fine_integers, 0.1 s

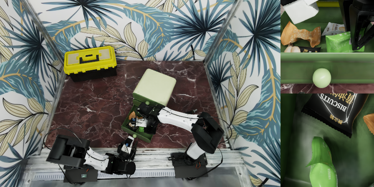R 166 -74 47, -7 15 -99, 97 -21 -10, 9. L 99 19 51, 82 -44 -36, -47 -88 1, 44. Camera -111 -10 962, 50 -2 -86, -3 -100 1
16577,-7405,4732,-23216,-18661,-640,905,9875,1941,5058,23153,-5650,15808,4365

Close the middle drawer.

16555,-7434,4729,-23221,-18663,-618,664,10070,2525,5129,23167,-5685,16026,4332
